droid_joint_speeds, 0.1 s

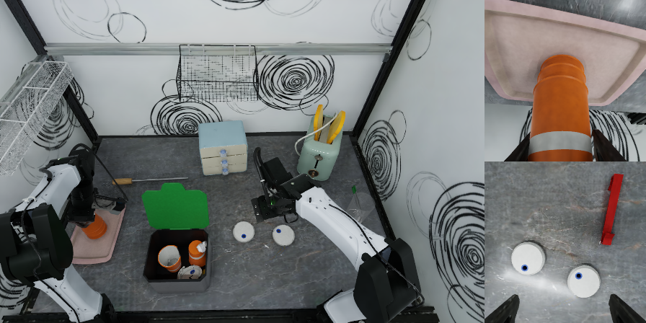R joints 29 83 68 -54 5 13, 294 -155 146, 36 9 -93, 27 -96 1, 85. L joints 14 102 79 -68 -20 93, 302 430 102, -8 32 -94, -99 -16 2, 54. Camera -132 -48 895, 63 -2 -77, -2 -100 1

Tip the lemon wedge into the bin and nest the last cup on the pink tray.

[-0.33, 0.40, 0.19, 0.07, -0.08, -0.18, 0.04, 0.00, 0.00, 0.00, 0.00, 0.00, 0.00, 0.67]
